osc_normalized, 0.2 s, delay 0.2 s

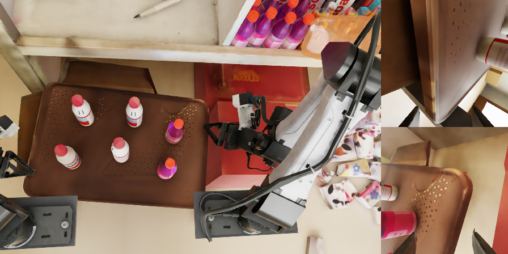R 236 -202 368, 50 61 -62, 21 -78 -59, 58. L 128 278 351, -15 -74 -66, -5 -66 75, 53. Camera -4 12 1184, 28 -17 -95, -5 -99 16

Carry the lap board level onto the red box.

[0.005, 0.011, -0.012, 0.004, 0.007, -0.008, -0.26, 0.000, 0.000, 0.000, 0.000, 0.000, 0.000, -0.18]
